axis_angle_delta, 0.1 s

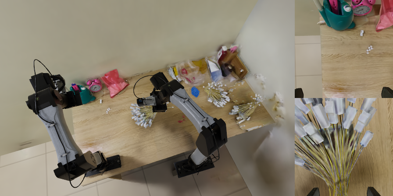R 283 -30 180, 9 31 -95, 98 14 14, 57. L 252 367 304, 42 10 -90, 27 -96 2, 92. Camera -93 4 992, 46 0 -89, -1 -100 0

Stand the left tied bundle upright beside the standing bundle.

right position: 0.3 -5.1 1.2; rotation: -0.61 -0.28 -0.74 10.1; gripper: 1.8
left position: 0.0 0.0 0.0
